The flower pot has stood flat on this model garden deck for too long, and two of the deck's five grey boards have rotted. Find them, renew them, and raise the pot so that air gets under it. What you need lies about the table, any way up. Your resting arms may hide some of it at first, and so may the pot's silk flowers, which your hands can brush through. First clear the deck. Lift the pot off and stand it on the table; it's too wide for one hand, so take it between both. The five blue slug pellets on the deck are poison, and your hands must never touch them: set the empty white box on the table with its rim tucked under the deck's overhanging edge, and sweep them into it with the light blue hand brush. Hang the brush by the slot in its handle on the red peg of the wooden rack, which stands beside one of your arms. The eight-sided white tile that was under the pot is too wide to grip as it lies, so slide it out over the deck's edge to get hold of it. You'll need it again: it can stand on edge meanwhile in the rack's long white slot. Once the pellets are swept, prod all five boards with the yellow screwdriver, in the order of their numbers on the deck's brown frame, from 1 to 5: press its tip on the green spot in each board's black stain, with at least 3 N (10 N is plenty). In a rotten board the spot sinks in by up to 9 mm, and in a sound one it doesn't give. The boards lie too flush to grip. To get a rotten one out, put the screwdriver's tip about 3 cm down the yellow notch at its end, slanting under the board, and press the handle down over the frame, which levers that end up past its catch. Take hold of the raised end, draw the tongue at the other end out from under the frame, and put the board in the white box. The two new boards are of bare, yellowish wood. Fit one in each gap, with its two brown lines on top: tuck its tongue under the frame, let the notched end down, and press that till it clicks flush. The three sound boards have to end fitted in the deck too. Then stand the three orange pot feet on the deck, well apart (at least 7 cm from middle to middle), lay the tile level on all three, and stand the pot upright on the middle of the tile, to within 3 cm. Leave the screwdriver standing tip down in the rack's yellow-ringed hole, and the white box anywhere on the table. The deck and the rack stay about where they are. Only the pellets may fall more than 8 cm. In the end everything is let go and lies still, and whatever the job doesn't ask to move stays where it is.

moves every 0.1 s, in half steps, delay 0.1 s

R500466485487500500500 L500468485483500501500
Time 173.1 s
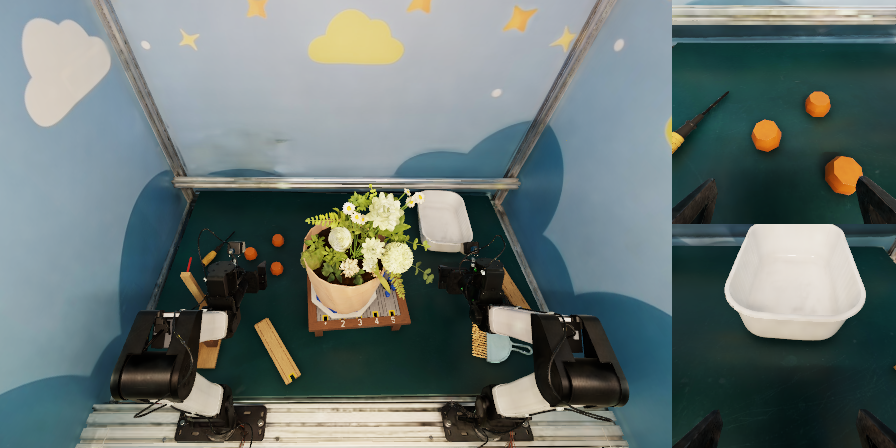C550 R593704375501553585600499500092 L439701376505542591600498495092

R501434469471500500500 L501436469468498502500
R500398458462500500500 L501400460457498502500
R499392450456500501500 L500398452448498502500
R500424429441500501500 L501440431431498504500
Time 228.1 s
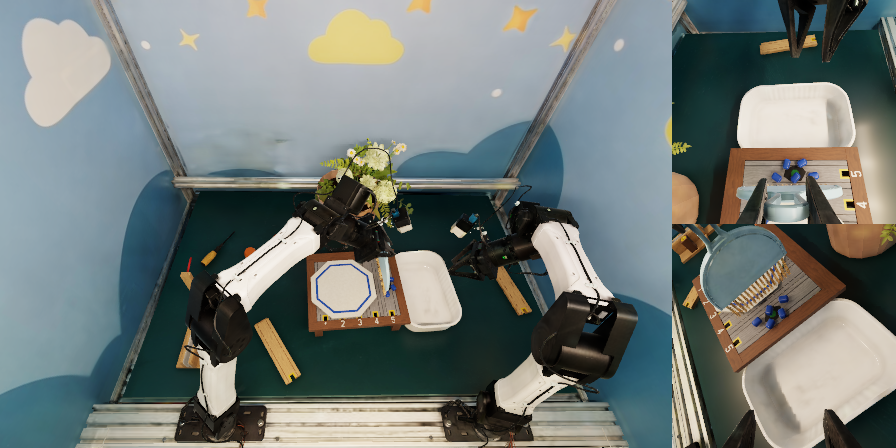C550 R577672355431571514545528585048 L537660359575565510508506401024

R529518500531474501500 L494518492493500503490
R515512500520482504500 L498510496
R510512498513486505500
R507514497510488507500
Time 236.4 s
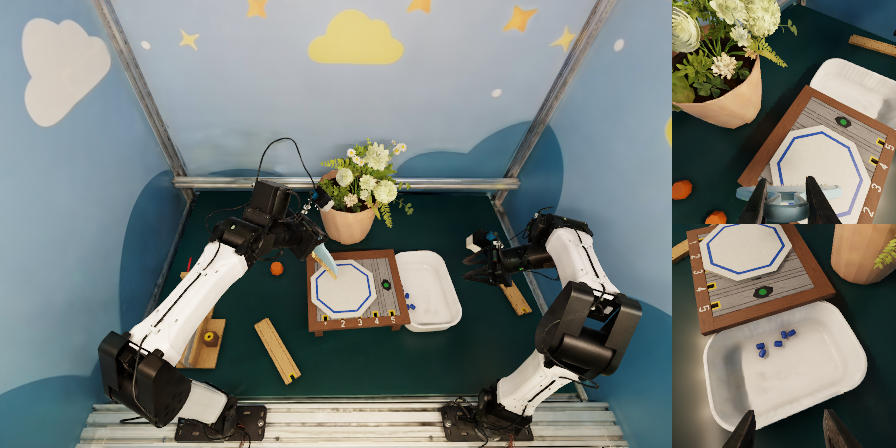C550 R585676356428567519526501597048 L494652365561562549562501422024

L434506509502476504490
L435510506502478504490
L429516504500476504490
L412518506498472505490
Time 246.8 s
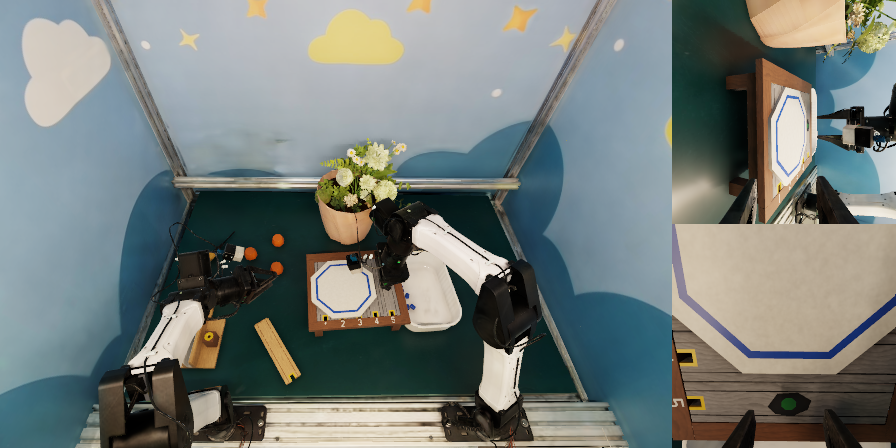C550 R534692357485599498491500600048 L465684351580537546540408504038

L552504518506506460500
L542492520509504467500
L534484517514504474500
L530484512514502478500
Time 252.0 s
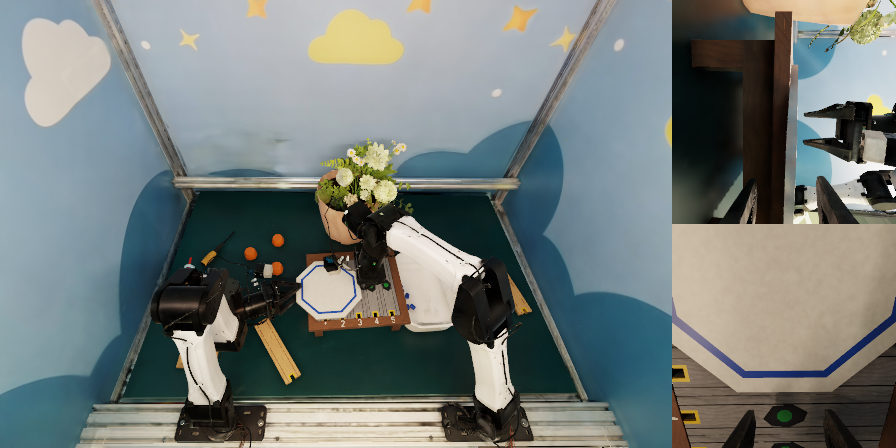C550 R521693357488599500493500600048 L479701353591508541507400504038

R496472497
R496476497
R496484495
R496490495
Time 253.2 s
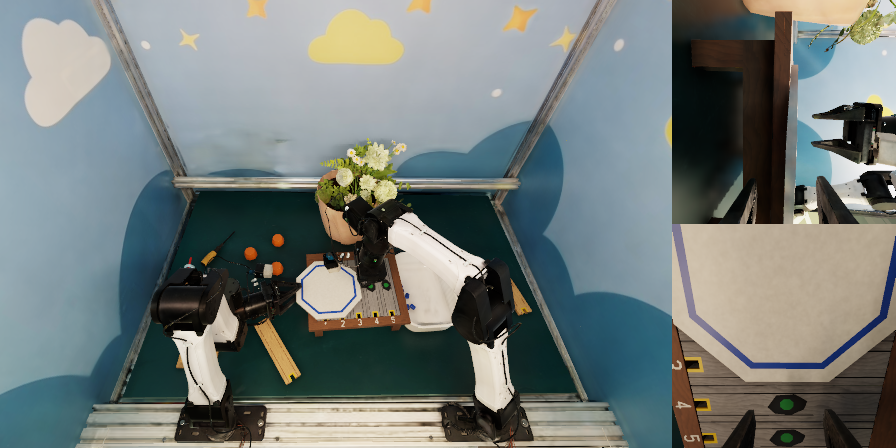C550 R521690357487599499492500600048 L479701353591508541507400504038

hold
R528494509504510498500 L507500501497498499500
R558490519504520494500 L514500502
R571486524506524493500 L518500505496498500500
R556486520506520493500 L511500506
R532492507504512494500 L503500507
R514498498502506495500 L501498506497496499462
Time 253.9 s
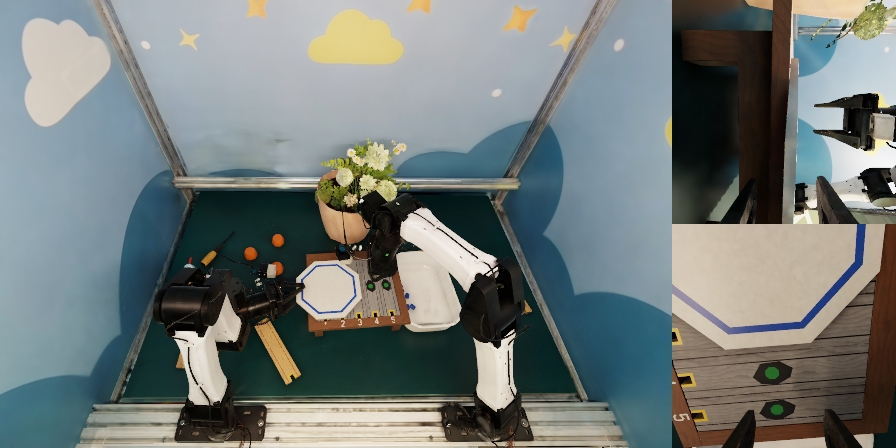C550 R529688361488599501501499600048 L482700353592508539507400504038

R508500494 L500494504502496499462
R508500494 L500494504502498499485
R508500494 L498510501493496499495
R506500493 L498510501494496501495
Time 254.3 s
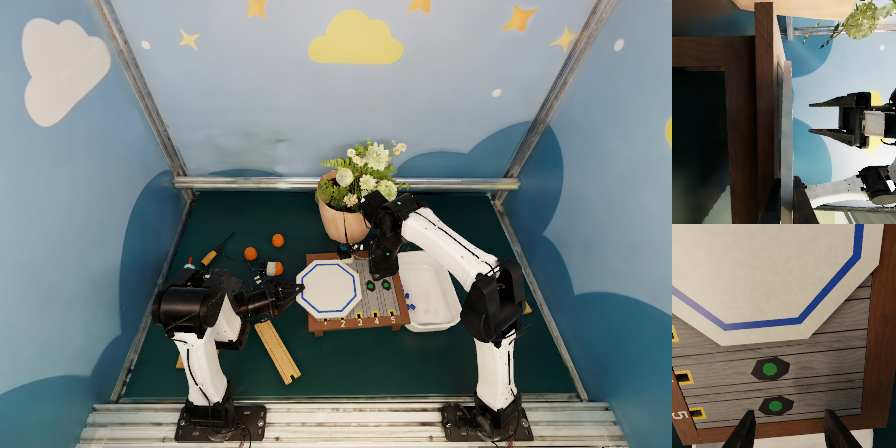C550 R530688361489599502502499600048 L482698354592507540507400501006

R503498496 L500510500494496501495
R501496497 L498480501494496501495
L498450501494496501495
L498454501
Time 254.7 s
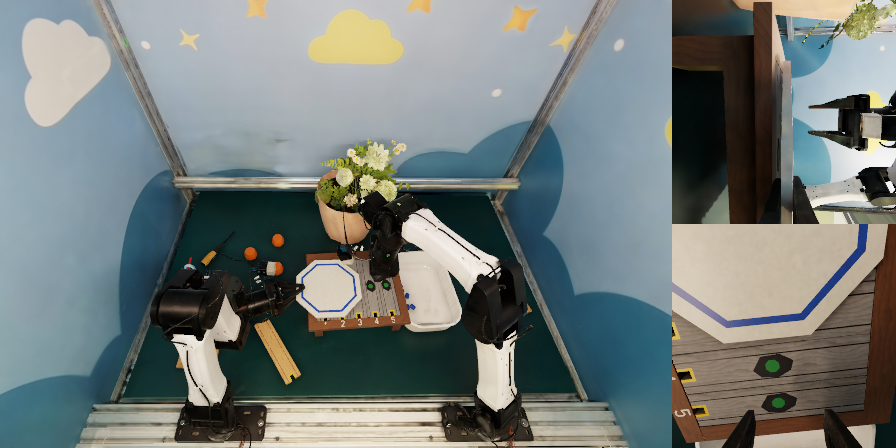C550 R530688360490599502503498600048 L482697354591507540507400502006

L493452503495496504495
L488458508491496509495
L467444511495494522495
L450434512501492535495
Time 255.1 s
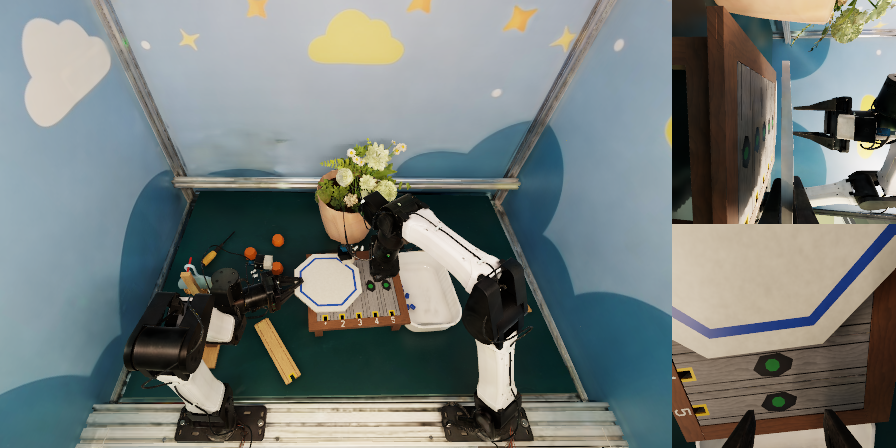C550 R530688360490599503503498600048 L481687354590510541509400503006

L457466507496492530495
L460490481487494533495
L464504460478498534495
L464486455485498534495
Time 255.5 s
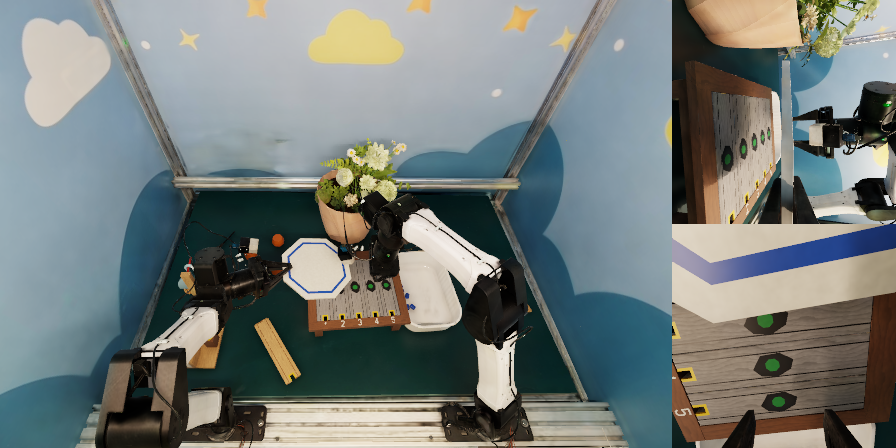C550 R530688360490599503503498600048 L474676355586522547525403500006

L454456458495498537495
L451454457497500541495
L461474463494500534495
L453480467495500536495
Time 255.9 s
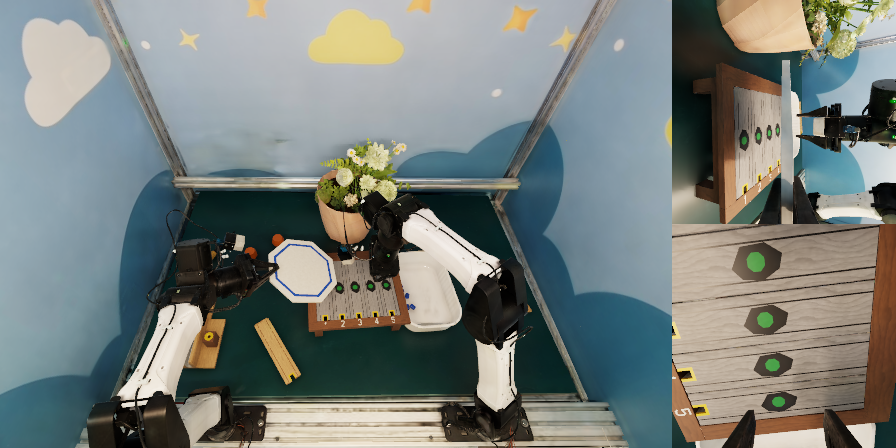C550 R530688360490599503503498600048 L466668351578538550543410502006

L444484469494500540495
L425474471499498545495
L420470471502498547495
L444488469499502536495
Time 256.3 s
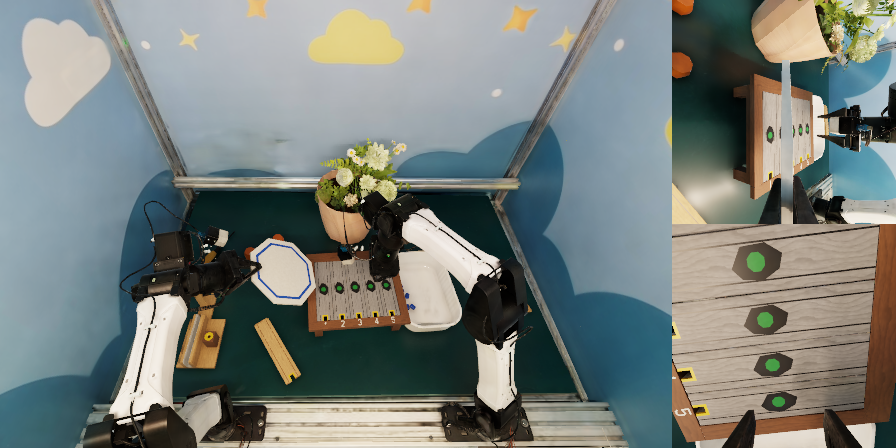C550 R530688360490599503503498600048 L455663348566553554561421504006

L450498455496506533495
L449496447494506534495
L450488450496506530495
L453486442497508532495
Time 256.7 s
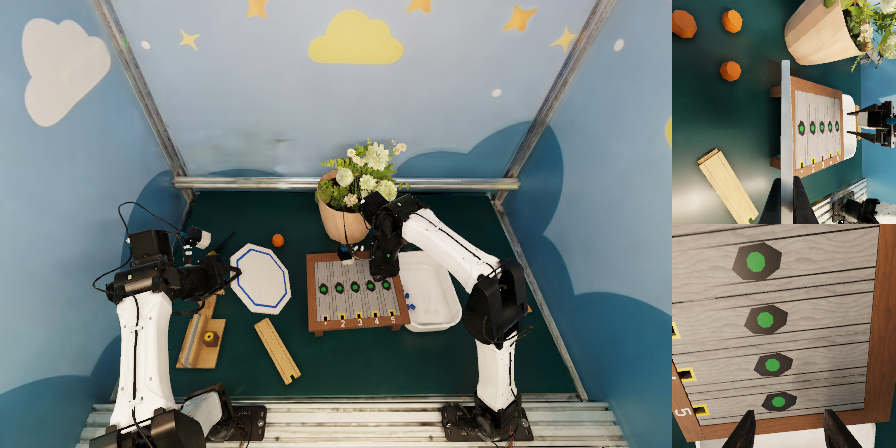C550 R530688360490599502503498600048 L446663344555564554573432506006

L458490429496510535495
L463490431496510530495
L464492427495514536495
L463496425491516537495
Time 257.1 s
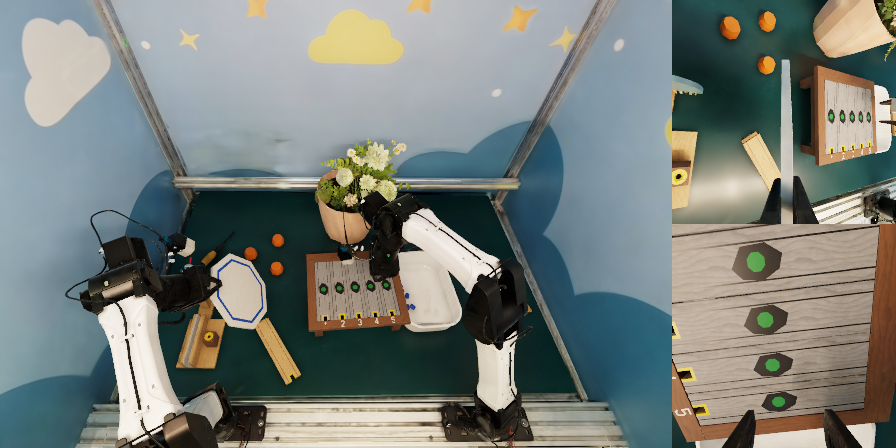C550 R530688360490599502503498600048 L436661334541575553586449507006

L474498439491514528495
L467506447490514531495
L456510452487516535495
L438514463486514540495
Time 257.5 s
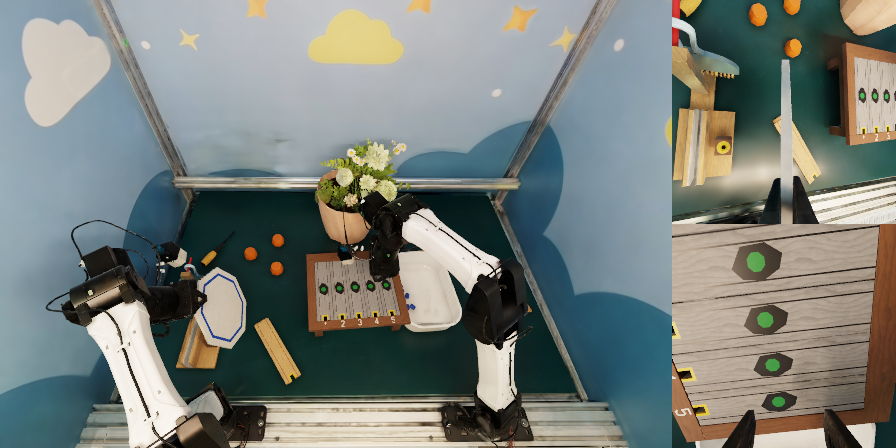C550 R530688360490599502503498600048 L429662326529583547593465505006

L435514473486512540495
L441514483487512533495
L446512492489508527495
L452508500493506523495
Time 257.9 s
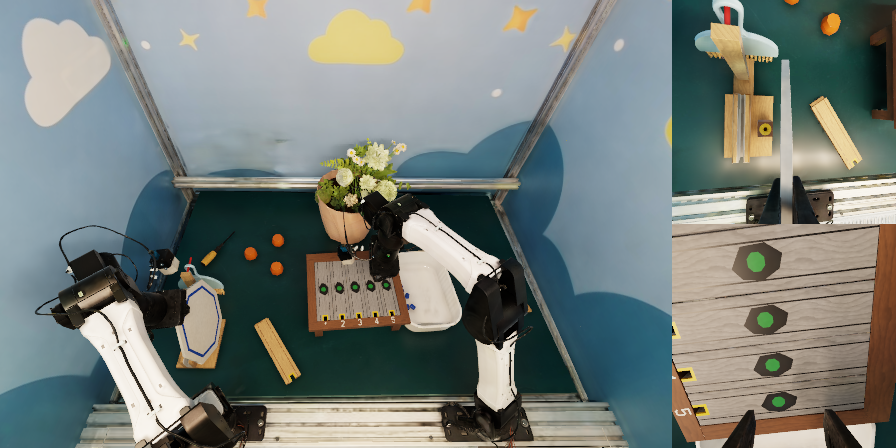C550 R530688360490599502503498600048 L420665321515591540598483502006

L456504505496506520495
L461500507497504517495
L468500506498502514495
L470498507499502512495
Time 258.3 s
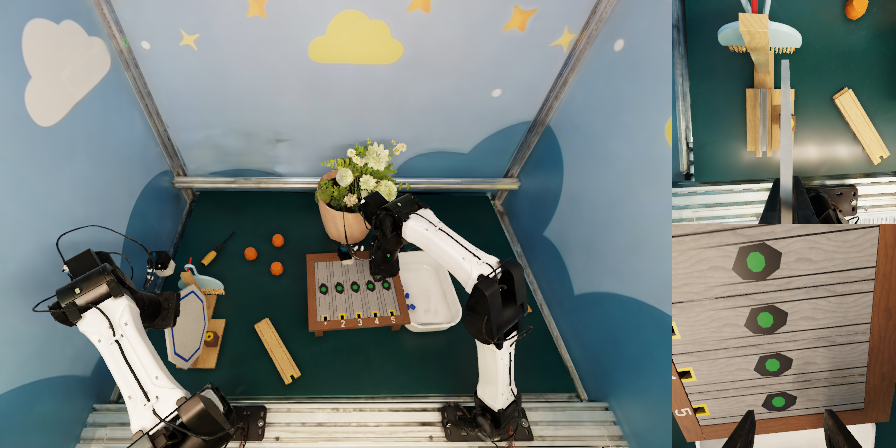C550 R530688360490599502503498600048 L415667321507593535600492500006

L473496508501500511495
L473498508500500509495
L475498507500500509495
L479496507501500506495
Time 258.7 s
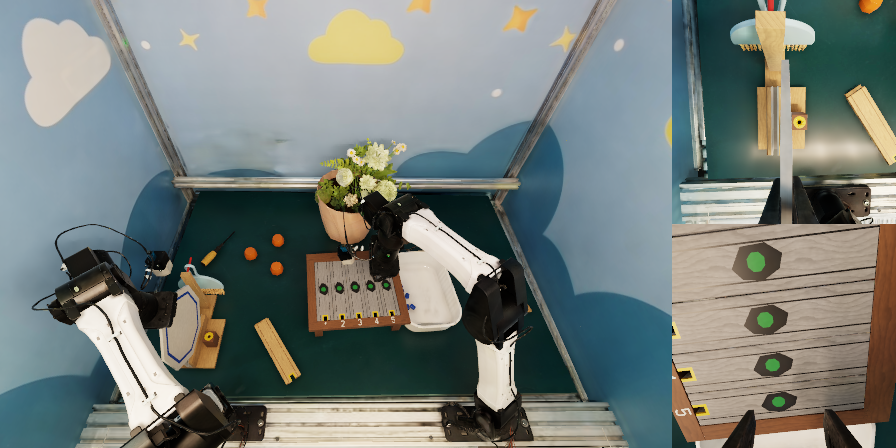C550 R530688360490599502503498600048 L412667321504594534600496500006

L486494507
L490494507
L492494506
L492492506
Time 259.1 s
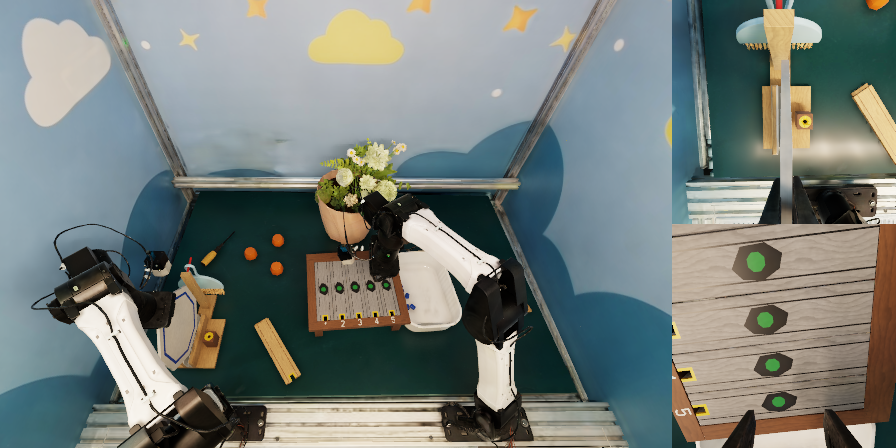C550 R530688360490599502503498600048 L410668321502594533600498499006

L492494506
L494494505
L496494506
L499496503
hold
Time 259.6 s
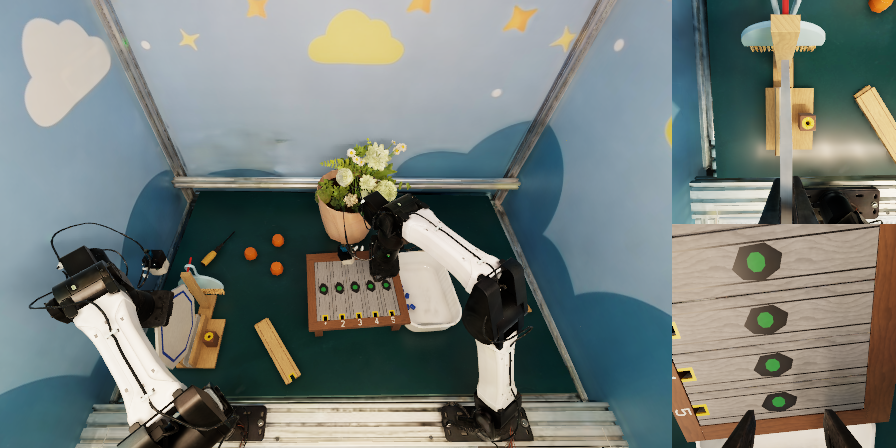C550 R530688360490599502503498600048 L409667321501594534600499500006

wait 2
L502506504
L503510505498500501495
L503514507
L503520507
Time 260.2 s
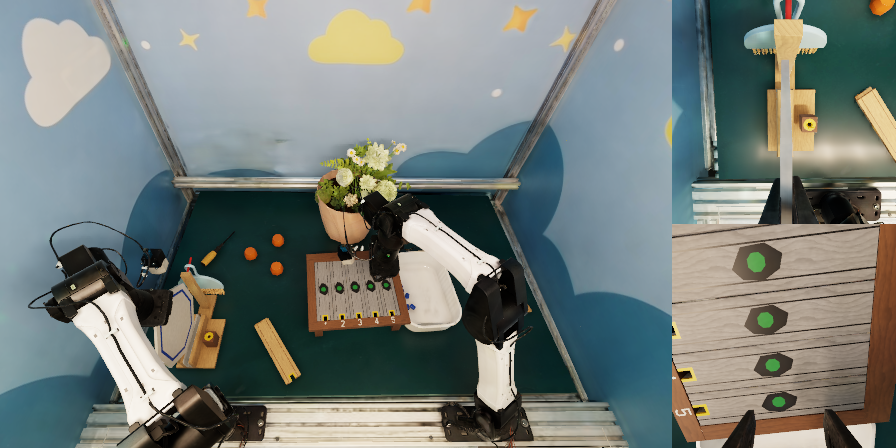C550 R530688360490599502503498600048 L409667322500594535600500500006

L504536505
L503550501495498498495
L502556499496498500495
L502546499
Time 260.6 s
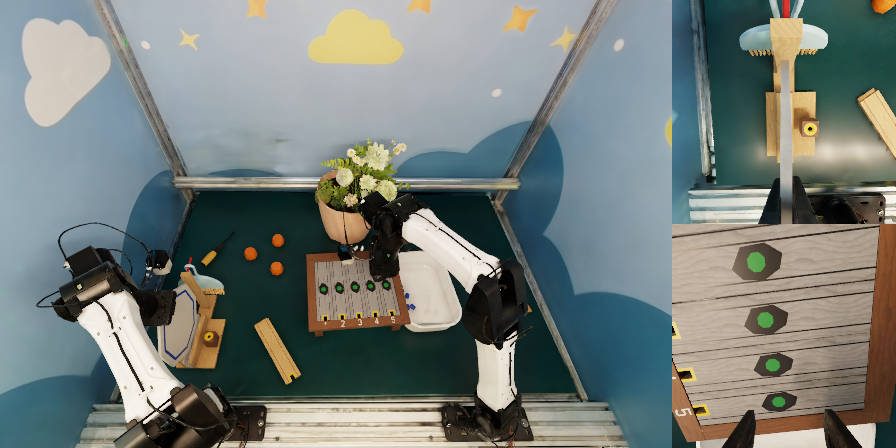C550 R530688360490599502503498600048 L409670323501594534600500499006

L500536500
L502524499
L502522499
L502524499
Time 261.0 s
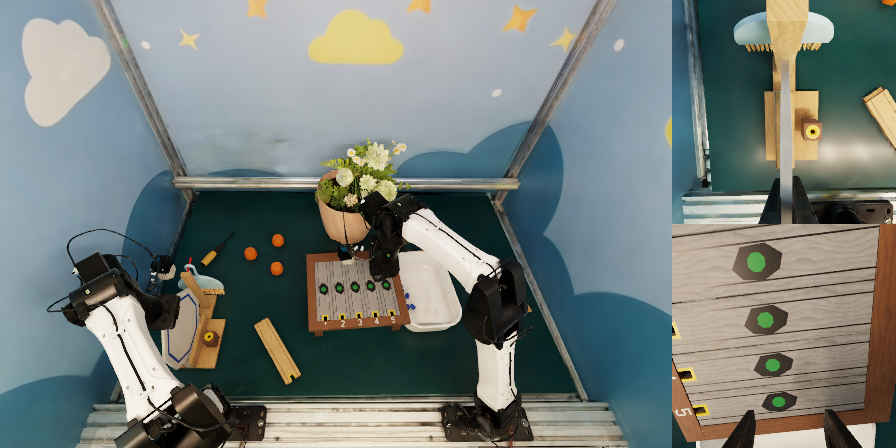C550 R530688360490599502503498600048 L409675324501594534600500499006

L502528499
L502528499
L502528499
L502522499
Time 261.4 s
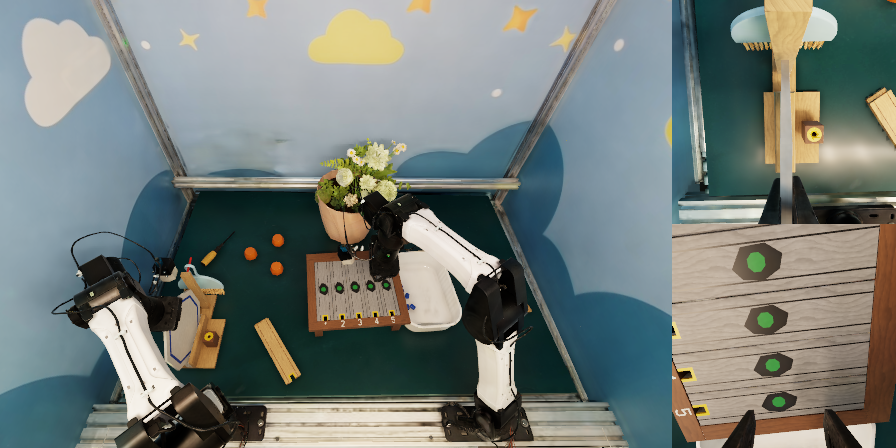C550 R530688360490599502503498600048 L409678324501594534600500499006

L501516497
L501512497
L503510496
L501510497
L503510496
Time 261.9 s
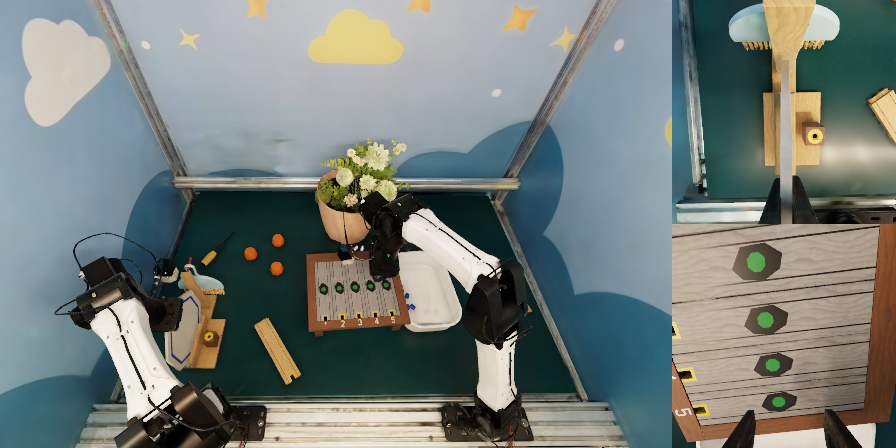C550 R530688360490599502503498600048 L409679324501594534600500499006

L500508496
L500506496
L501506497
L501506497
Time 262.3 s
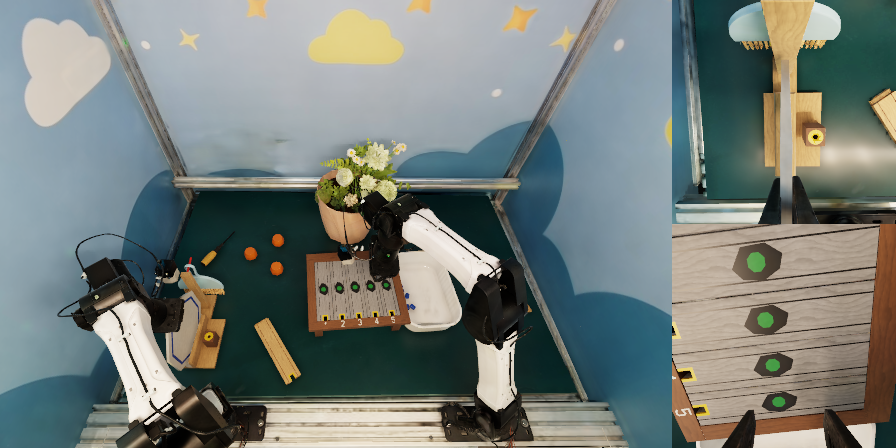C550 R530688360490599502503498600048 L409680324500594534600501499006

L499506498
L499506498
L499504498
L499504498
L499504498
L499504498
L499504498
L499504498
L499504498497500499525
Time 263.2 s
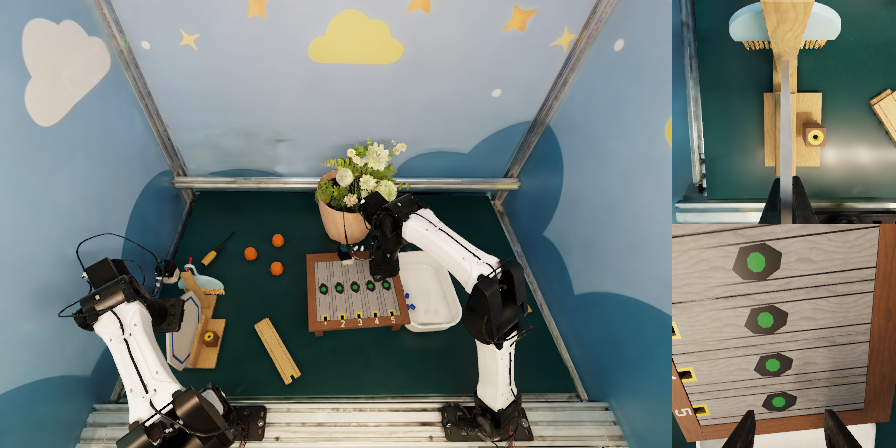C550 R530688360490599502503498600048 L409680324499594534600501500006

L501504497497500499525
L504502498496500497518
L504494498
L504492500
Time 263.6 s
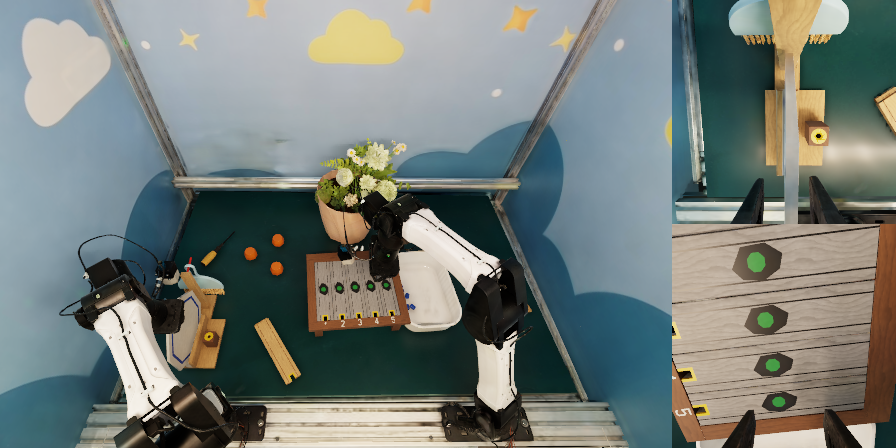C550 R530688360490599502503498600048 L409681324499595532600501500029

L504492500
L505458496
L505424491
L494400507502504499500
L491400518496508497500
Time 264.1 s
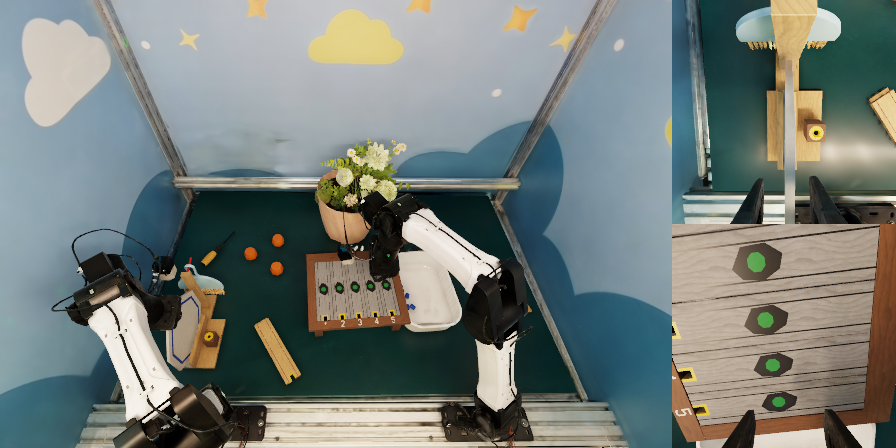C550 R530688360490599502503498600048 L408674324498594533600502500029

L487428535492512497506
L484448547490516498506
L484462551489516501500
L480472560490518502500
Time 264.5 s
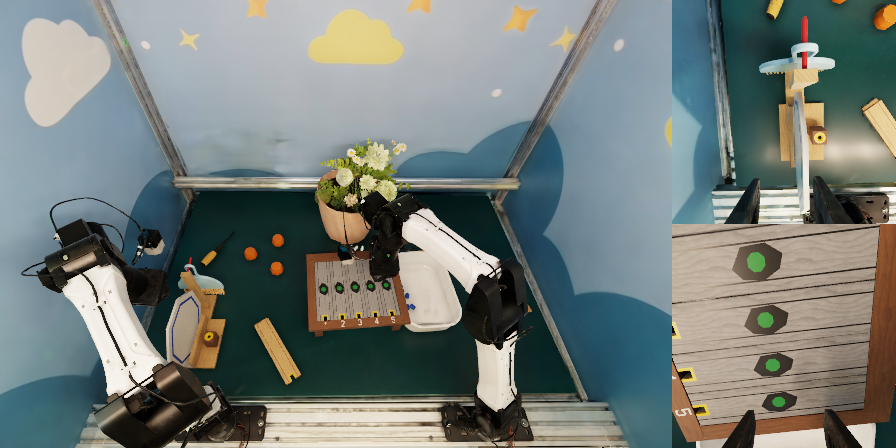C550 R530688360490599502503498600048 L404662331499594533600502496034

L478482566491518504500
L477492568492518506500
L478502572489518505507
L480510576489518505507
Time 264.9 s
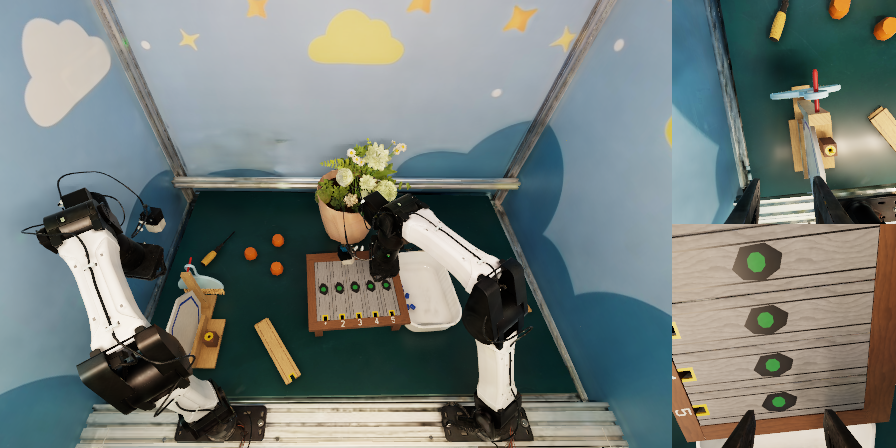C550 R530688360490599502503498600048 L400658344501596529599504486036

L481518577489518505500
L486528575488518503500
L491534570488516503500
L493538570488516503500
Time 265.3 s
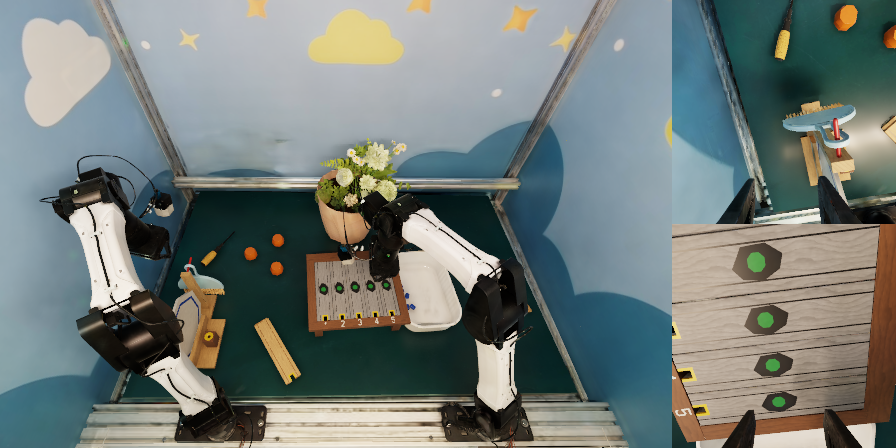C550 R530688360490599502503498600048 L397662358502597524597504477040

L496546568489516505505
L498552567489516505505
L500556566489516505500
L500560566492516506500
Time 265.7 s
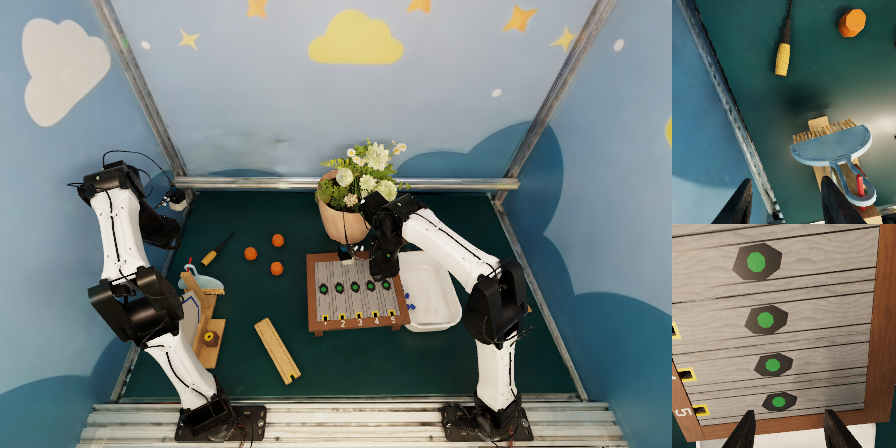C550 R530688360490599502503498600048 L397670370503598518595503469045

L501564564494516505500
L504566560494516505500
L506568559494514505500
L507572558494514505500
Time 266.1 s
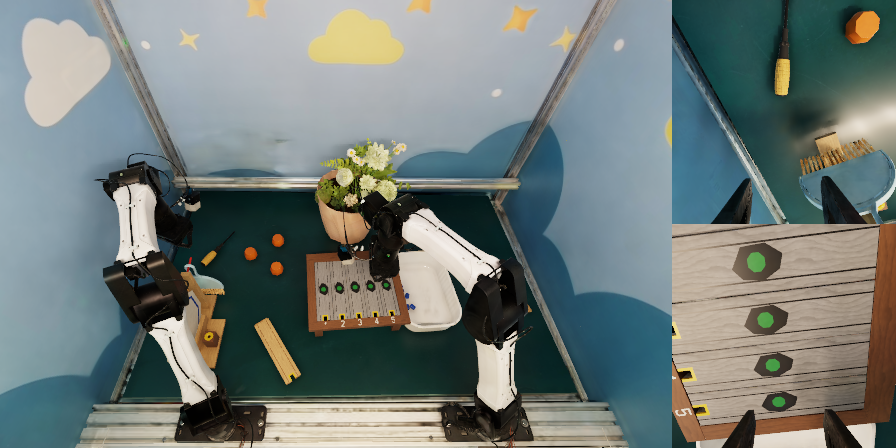C550 R530688360490599502503498600048 L398679378503599512593502462045

L507576554491514504500
L508576549491512504500
L505570540491510504500
L505562529492510502500
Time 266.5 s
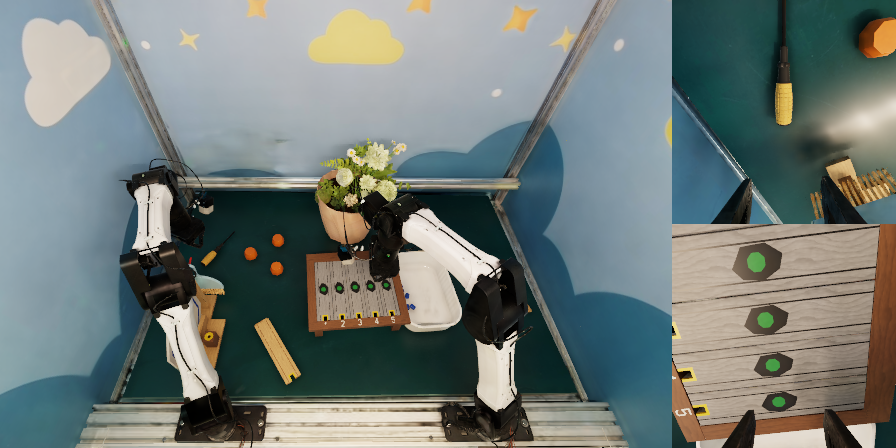C550 R530688360490599502503498600048 L400693387503600506590500456045

L505548524495508503500
L502532519496506502500
L501528513
L501528511
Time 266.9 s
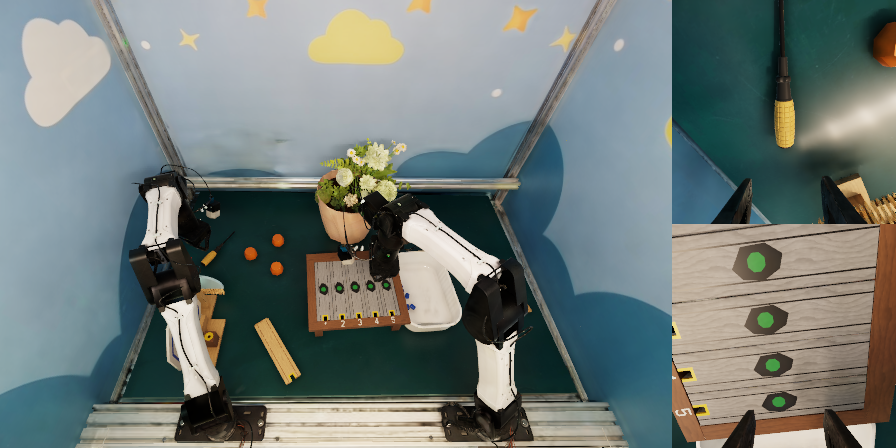C550 R530688360490599502503498600048 L400699389503600503589499454045

L501530506
L502536504
L504538500496504500500
L504536500496504500500
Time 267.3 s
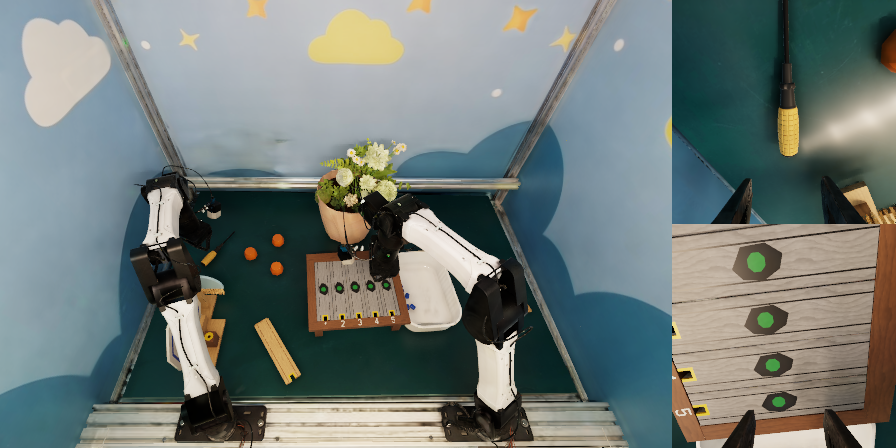C550 R530688360490599502503498600048 L400702391502600504588500453045

L504536500496504500500
L504530500
L504524498
L505522497494504501500
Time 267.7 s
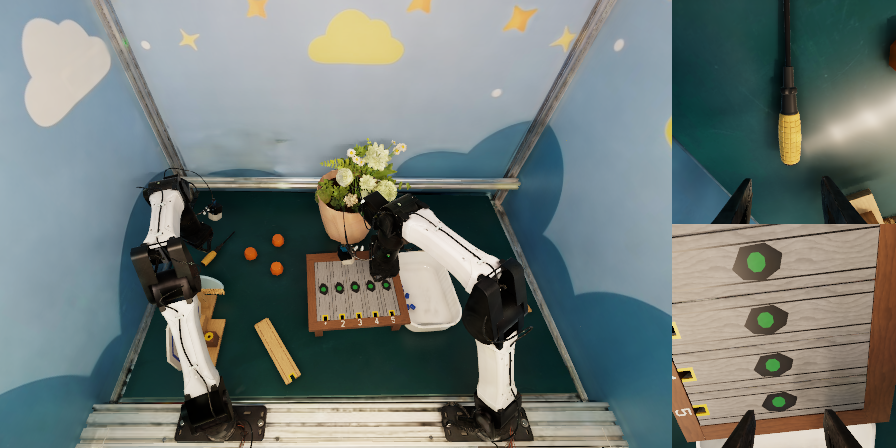C550 R530688360490599502503498600048 L400704391502600505588500453045

L505520496494504501500
L505520496494504501500
L505520496496502500500
L504518494
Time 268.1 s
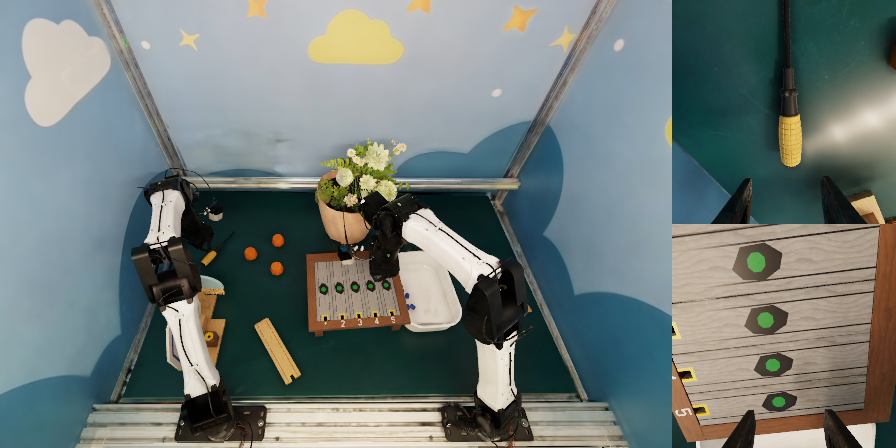C550 R530688360490599502503498600048 L400705391502600504588501452045

L502514495
L502506499
hold
hold
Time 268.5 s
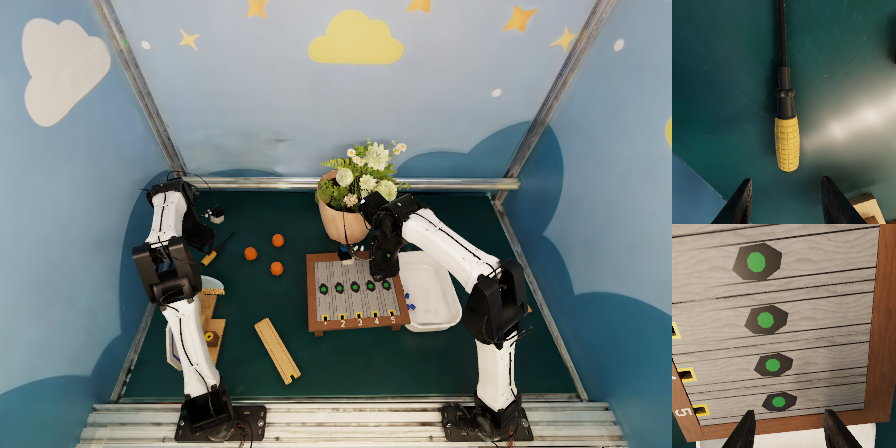C550 R530688360490599502503498600048 L401707391502600503588500452045

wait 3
L500524500498496501500
L502550499500490500500
L502558499500490500500
L500550504503490501500
